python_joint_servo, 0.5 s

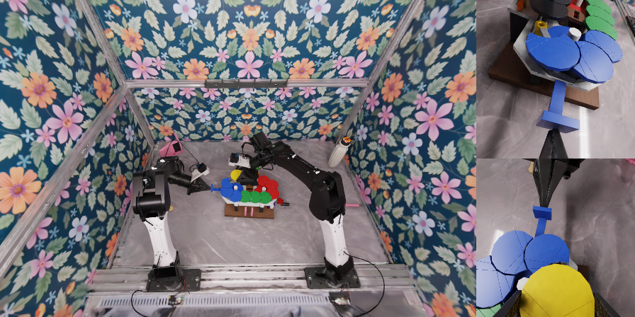R joints 32 124 114 -51 -36 -52, 387 55 156, -2 70 -71, 100 4 1, 59. L joints 6 120 84 -69 59 89, 356 198 90, -5 -86 -51, -95 -11 28, 0. Camera -119 62 883, 64 -1 -77, -1 -100 0
right.servo_j([0.557, 2.170, 1.984, -0.896, -0.636, -0.899])
right.gripper.move(0.059)
left.servo_j([0.110, 2.089, 1.465, -1.198, 1.029, 1.545])
left.gripper.move(0.000)

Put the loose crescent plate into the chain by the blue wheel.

right.servo_j([0.558, 2.193, 1.986, -0.865, -0.648, -0.877])
right.gripper.move(0.052)
